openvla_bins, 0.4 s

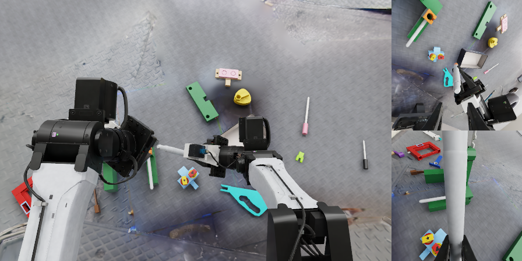R -10 67 724, -84 0 55, 12 -98 19, 15. L -100 36 583, 35 9 93, 51 -85 -11, 32. Camera 875, 0 -36 -93

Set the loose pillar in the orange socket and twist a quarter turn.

128 128 127 128 127 128 0 135 129 141 130 126 128 85
